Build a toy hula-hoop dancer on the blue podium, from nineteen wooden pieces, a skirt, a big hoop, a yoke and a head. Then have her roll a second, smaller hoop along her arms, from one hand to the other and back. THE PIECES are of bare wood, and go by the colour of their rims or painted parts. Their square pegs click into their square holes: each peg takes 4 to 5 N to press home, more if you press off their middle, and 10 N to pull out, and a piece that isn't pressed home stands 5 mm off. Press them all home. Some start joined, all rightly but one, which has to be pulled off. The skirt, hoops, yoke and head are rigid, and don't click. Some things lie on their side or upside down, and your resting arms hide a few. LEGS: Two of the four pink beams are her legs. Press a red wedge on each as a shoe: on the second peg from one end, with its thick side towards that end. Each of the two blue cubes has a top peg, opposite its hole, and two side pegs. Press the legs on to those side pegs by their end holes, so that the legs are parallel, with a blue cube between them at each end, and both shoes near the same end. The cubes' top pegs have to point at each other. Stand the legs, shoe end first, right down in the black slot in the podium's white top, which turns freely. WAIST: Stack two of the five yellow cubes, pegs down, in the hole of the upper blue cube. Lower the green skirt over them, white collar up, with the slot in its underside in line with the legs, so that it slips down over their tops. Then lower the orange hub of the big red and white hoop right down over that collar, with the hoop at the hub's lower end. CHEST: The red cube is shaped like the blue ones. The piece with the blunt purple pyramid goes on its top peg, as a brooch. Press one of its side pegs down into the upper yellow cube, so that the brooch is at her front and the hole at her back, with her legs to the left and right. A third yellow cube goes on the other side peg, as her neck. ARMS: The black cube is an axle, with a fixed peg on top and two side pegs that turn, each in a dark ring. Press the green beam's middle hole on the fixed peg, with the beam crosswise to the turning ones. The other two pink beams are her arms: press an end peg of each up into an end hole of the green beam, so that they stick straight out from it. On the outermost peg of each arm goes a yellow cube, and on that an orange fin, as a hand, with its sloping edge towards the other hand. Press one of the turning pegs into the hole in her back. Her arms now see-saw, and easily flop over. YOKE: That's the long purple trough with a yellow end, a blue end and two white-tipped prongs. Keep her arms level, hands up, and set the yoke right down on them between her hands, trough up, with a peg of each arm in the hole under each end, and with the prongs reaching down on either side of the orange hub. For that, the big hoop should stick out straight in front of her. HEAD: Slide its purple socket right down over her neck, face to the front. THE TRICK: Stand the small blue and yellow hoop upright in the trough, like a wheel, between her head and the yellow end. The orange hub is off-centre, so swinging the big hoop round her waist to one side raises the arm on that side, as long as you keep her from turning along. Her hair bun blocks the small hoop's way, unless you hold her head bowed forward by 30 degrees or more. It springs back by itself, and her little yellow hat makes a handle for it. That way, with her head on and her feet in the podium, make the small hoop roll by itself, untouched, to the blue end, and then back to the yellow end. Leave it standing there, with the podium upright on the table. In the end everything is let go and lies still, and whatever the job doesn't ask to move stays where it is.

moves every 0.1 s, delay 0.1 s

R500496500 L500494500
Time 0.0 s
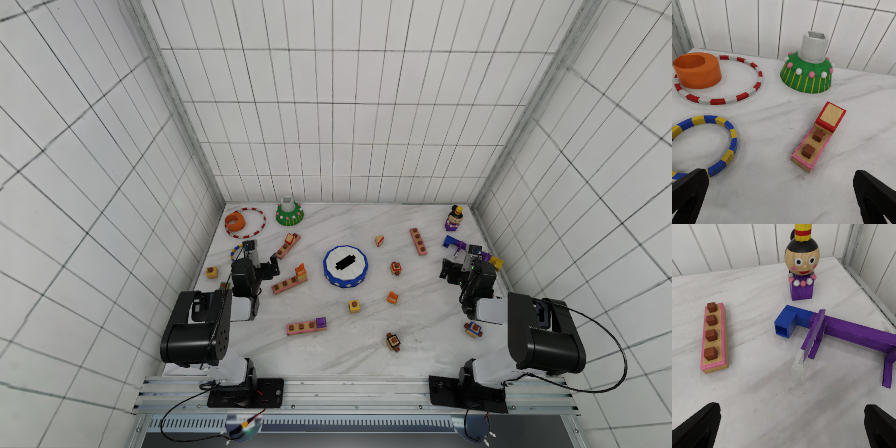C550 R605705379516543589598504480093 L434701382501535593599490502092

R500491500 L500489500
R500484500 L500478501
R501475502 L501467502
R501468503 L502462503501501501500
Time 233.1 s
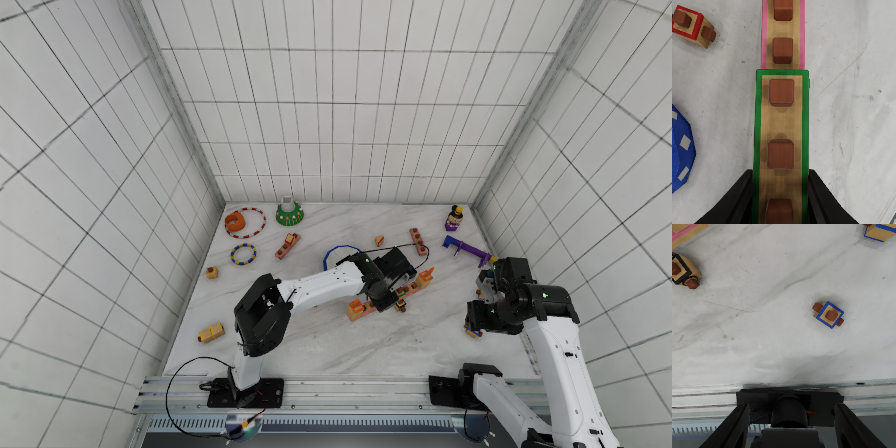C550 R591678316504598521599498490055 L534695337534592517543500410031

R500493501503499500500 L536504505506496490490
R500493501503499500500 L531502506506496491490
R500492501504499499500 L526501507505497492490
R500492501504500499500 L522500508505497492490
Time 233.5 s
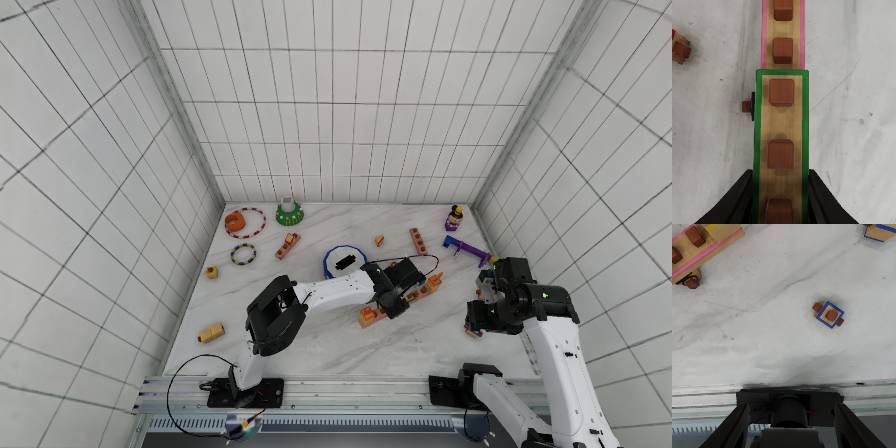C550 R591678316504598521599498490055 L541700335537591518545500411031

R500492501504500499500 L520499508505498492490
R500492501504500500500 L518499508505498493490
R500492501504500500500 L517500506505498493490
R500492501504500500500 L514502506504498495490
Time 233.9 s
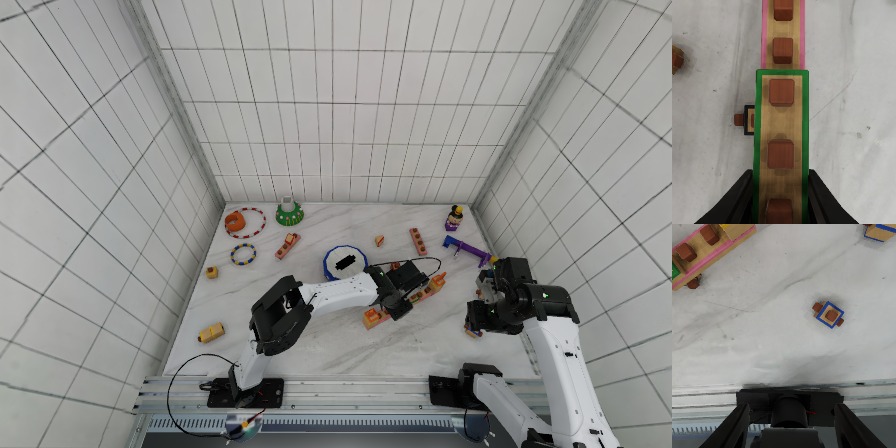C550 R591678316504598521599498490055 L545702336540590520546499411031

R500492501504500500500 L512503505504498495490
R500492501504500500500 L510505505504498496490
R500492501503500500500 L509503505504499496490
R500493501503500500500 L508502505504499496490
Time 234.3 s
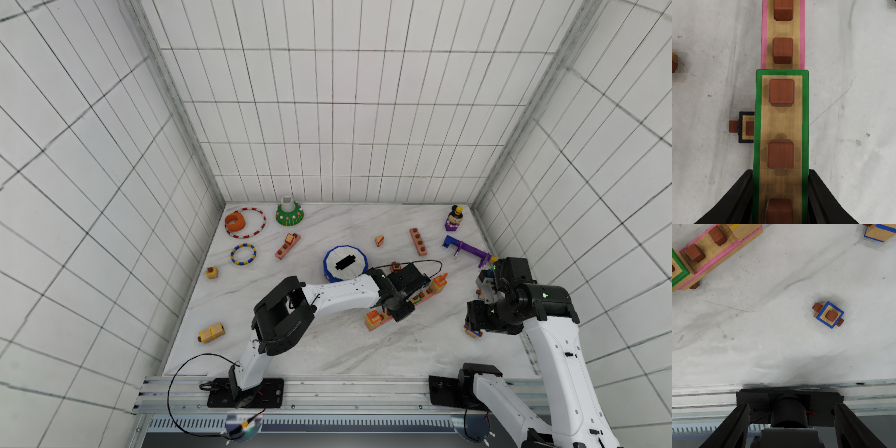C550 R591678316504598521599498490055 L547703335541589520546499411031

R500492501504500500500 L507500506503499496490
R500492501504500499500 L507499506503499496490
R500492501504500499500 L507498506503499496490
R500492501504500500500 L507499506503499497490
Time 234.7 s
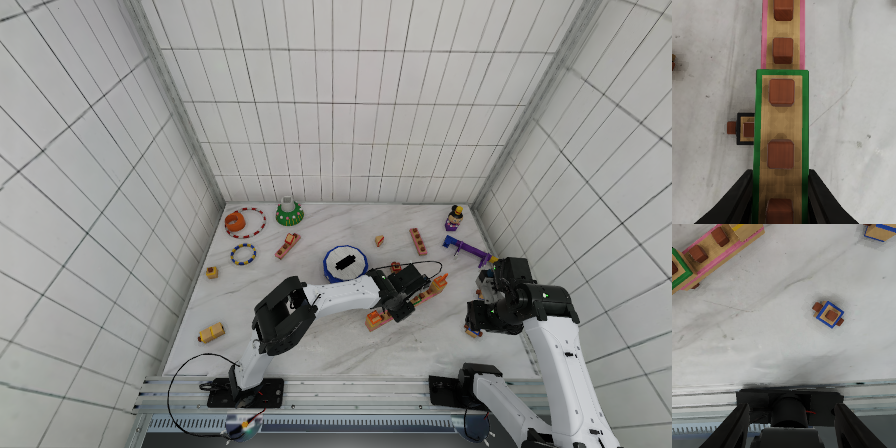C550 R591678316504598520599498490055 L547704335541589520546499411031

R500492501504500500500 L506499505503499497490
R500492501504500500500 L506498505503499497490
R500492502504500500500 L506497506503499496490
R500492502504500500500 L506497506503499496490
R500492501504500500500 L507497506503499496490
R500492501504500499500 L506497506503499496490
R500492501504500499500 L506497505503499496490
R500493501503500500500 L507497505503499496490
R500493501504500500500 L504499511504499496490
R500492501504500500500 L501500515504499496490
R500492501504500500500 L501500515504499496490
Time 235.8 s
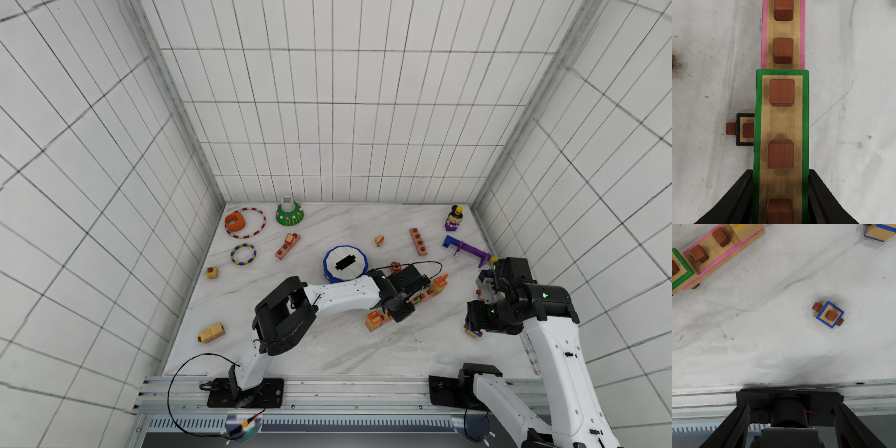C550 R591678316504598520599498490055 L547705335541589520546499411031

R500493501503500500500 L500500515504499496490
R500493501503500500500 L501499517504500496490
R500492501504500499500 L501499517504500496490
R500492501504500499500 L501499517504500496490
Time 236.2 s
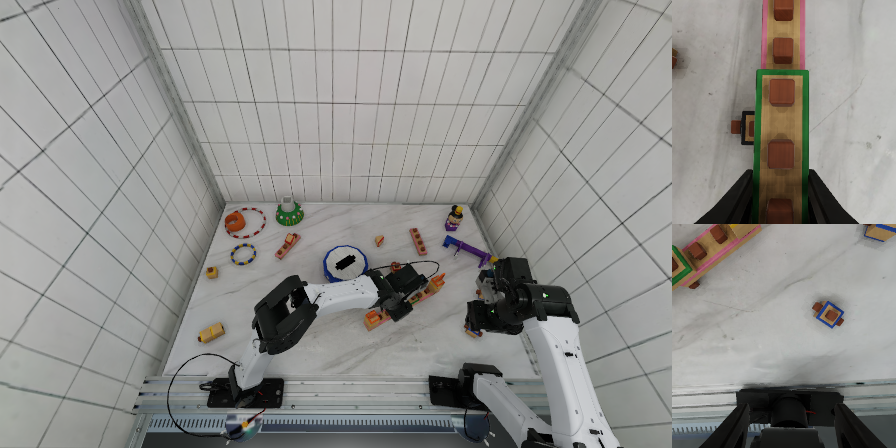C550 R591678316504598520599498490055 L546706337541589521547499412031

R500492501504500500500 L501500517504501496490
R500492501504500500500 L500501516503501496490
R500492501504500500500 L501500514503501496490
R500492501504500500500 L503499511503501496490
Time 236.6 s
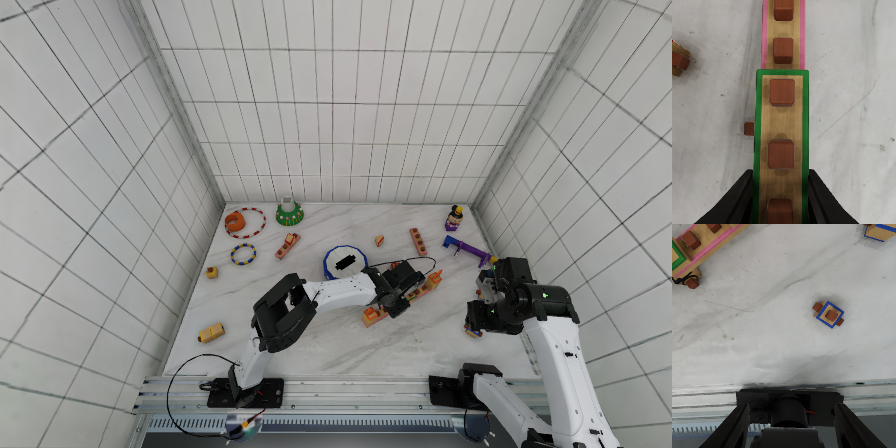C550 R591678316504598520599498490055 L545706340541589522547500412031

R500492501504500500500 L505499508503501496490
R500492501504500500500 L505498507503501496490
R500492501504500499500 L505498507503501496490
R500493501503500499500 L505498507503501496490
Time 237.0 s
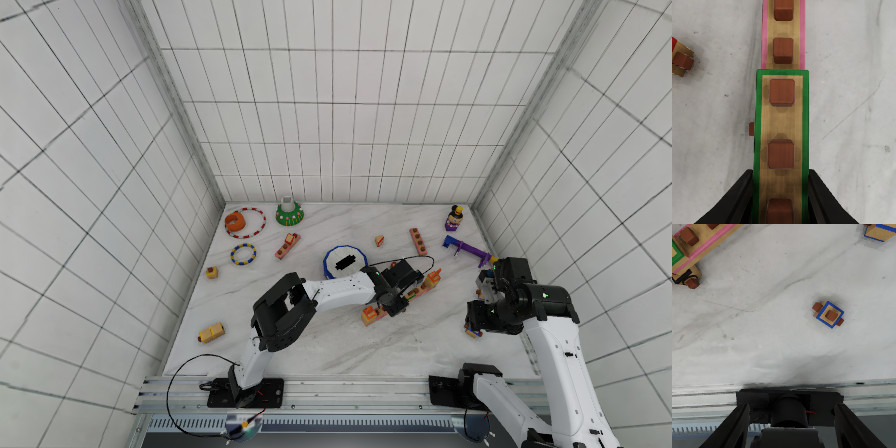C550 R591678316504598520599498490055 L544707341541588522547500412031

R500493501503500500500 L505498507503501496490
R500492501504500500500 L505498507503501496490
R500492501504500500500 L505498507503501496490
R500492501504499500500 L505497507503501496490
R500492501504500500500 L505497507503501496490
R500492501504500500500 L505497507503501497490
R500492501504500499500 L505497507503501496490
R500493501504500499500 L505497507503501497490
R500492501504500500500 L505497507503501496490
R500493501503500500500 L505497507503501496490
R500493501503500500500 L505497507502501497490
R500492501504500500500 L505497507502501497490
R500492501504500500500 L505497507503501497490
R500492501504500500500 L504497507503501497490
R500492501504500500500 L504497507503501497490
R500492501504500499500 L504497507503501497490
R500492501504500499500 L504497507503501497490
R500493502504500500500 L504497508503501497490
R500493501504500500500 L504497507502500497490
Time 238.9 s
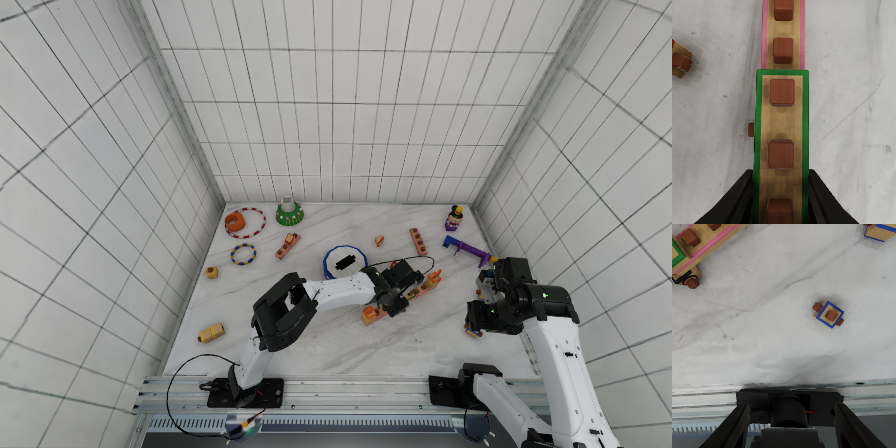C550 R591678316504598520599498490055 L545707341542588522546500411031

R500493501503500500500 L503498506502500497490
R500493501503500500500 L502498504
R500493501503500500500 L502499504
R500492501504500500500 L502498503
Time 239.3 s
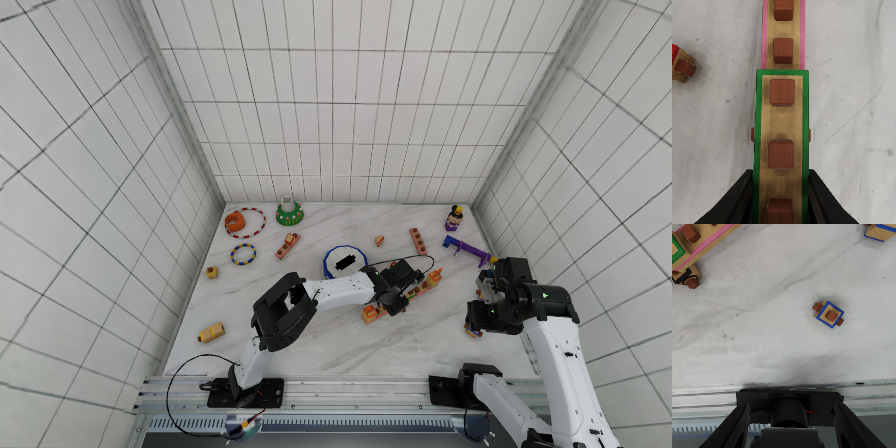C550 R591678316504598520599498490055 L545707342542588523546501411031

R500492501504500499500 L502498503
R500492501504500499500 L502498503
R500492501504500500500 L502498503
R500492501504500500500 L502498503
R500492501504500500500 L502498503
R500492501504500500500 L501498503
R500492501504500500500 L501498503
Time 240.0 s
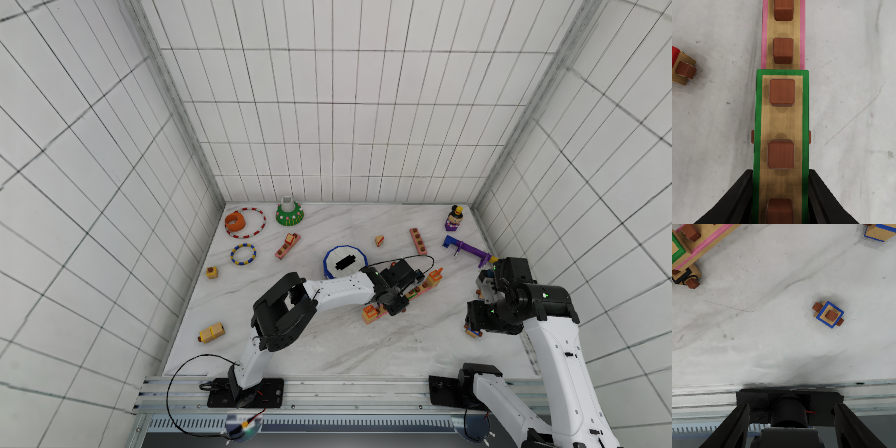C550 R591678316504598520599498490055 L545707342543587523546501411031

R500492501504500500500 L501498502
R500493501503500499500
R500493501503500499500
R500493501503500500500
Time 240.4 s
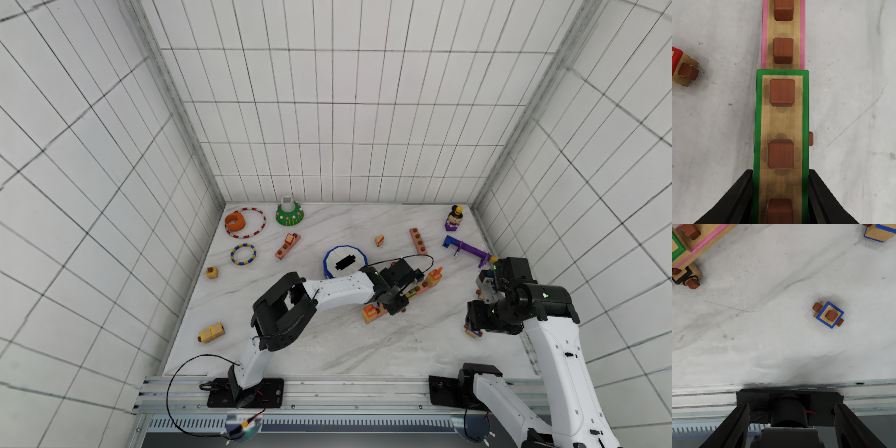C550 R591678316504598521599498490055 L545707342544587524546501411031

R500494501
R500494501
R500495501
R500495501
R500495501
R500495500
R500495500
R500495500
R500495501
R500495501
R500495501
R500496500
R500496500
R500497500
R500497501
R500497501
R500497501
R500497501
R500497501
R500497501
R500497501
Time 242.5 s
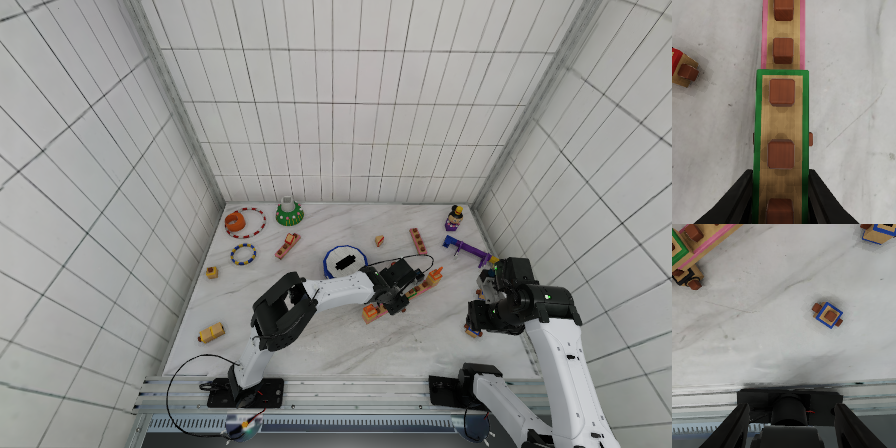C550 R591677316504597522599498490055 L545707342544587524546501411031

hold
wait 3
L500501500
L500503501499499500490
L500505501
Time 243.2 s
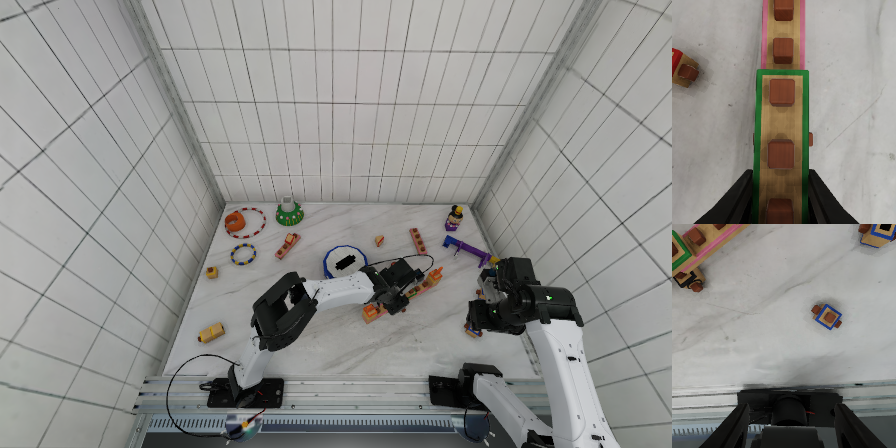C550 R591677316504597523599498490055 L545707342544587524546501411031

L499508500
L500510500
L499513499
L498514498
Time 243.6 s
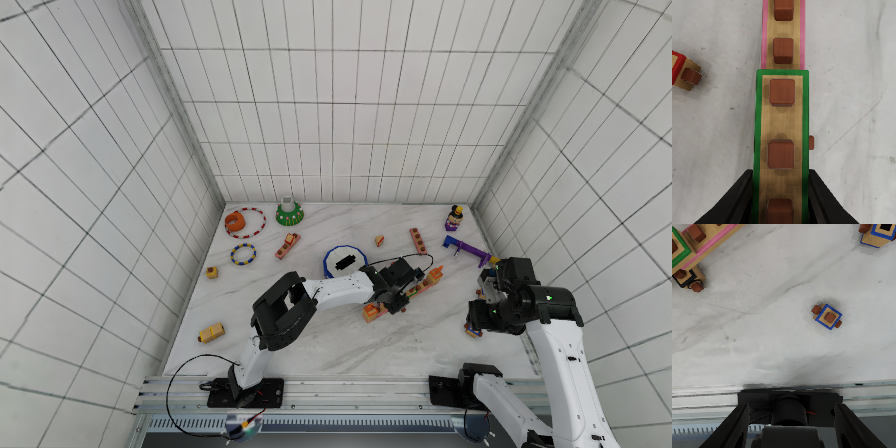C550 R591677316504597523599499490055 L546706343545586524546501411031

L497515497
L495516497498499502490
L495517496498499503490
L494516496498499503490
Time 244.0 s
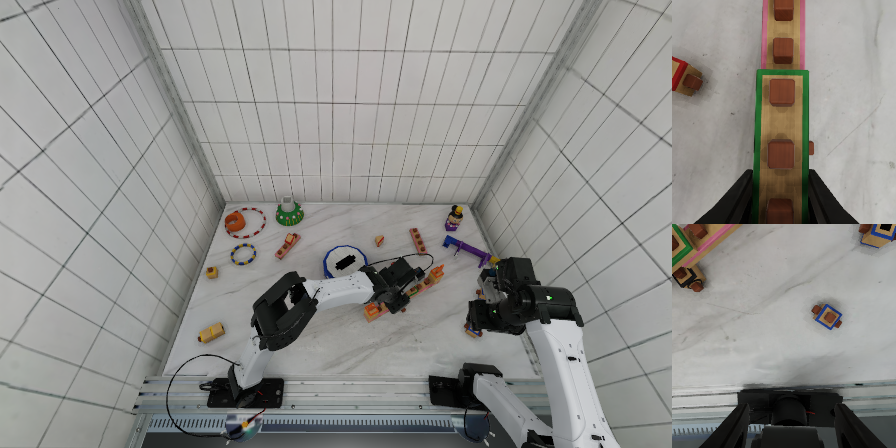C550 R591677316504597523599499490055 L547706343546585525546501411031

L495513497498499502490
L496511497
L496511497
L496510497
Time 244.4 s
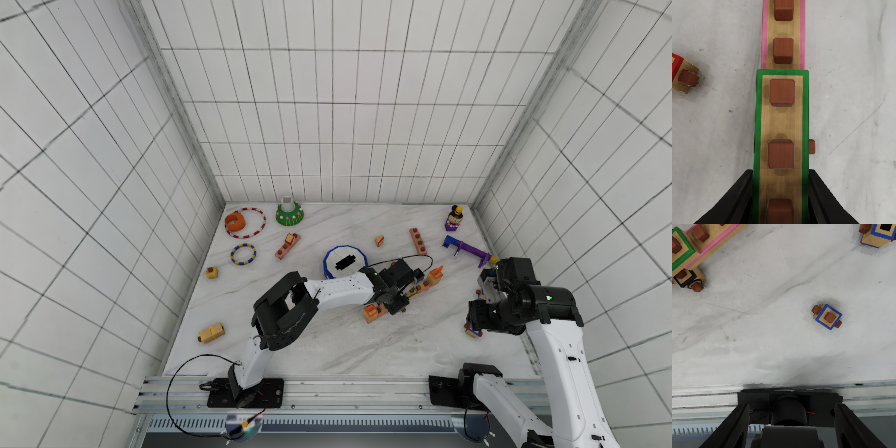C550 R591677316504597523599499490055 L546708343546585525546501411031

L495510497498499502490
L495511497498499503490
L495511497498499503490
L495511497498499503490
L495510496498499502490
L495510497498499502490
L495509497498499502490
L496508497
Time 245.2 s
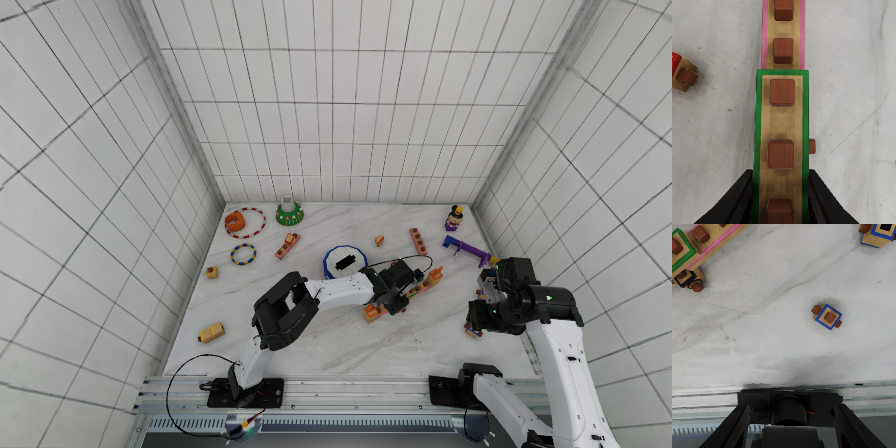C550 R591677316504597523599499490055 L546708343545586524546501411031

L496508497
L496508497
L496508497
L497507497
L497507497
L497507498
L497506498
L497506498
L497506498
L497506498
L497505498
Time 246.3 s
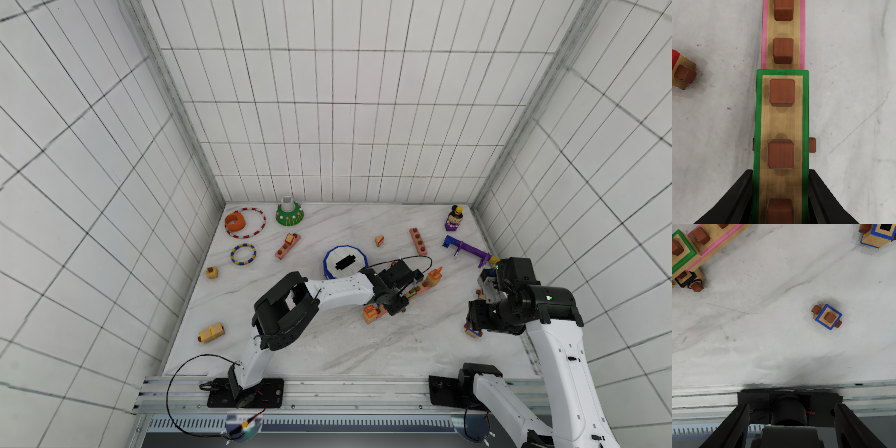C550 R591677316504597523599499490055 L546709343545586524547501411031

L498504498
L499503499
L499502499
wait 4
L500502499
L501502498500501501490
L501502498
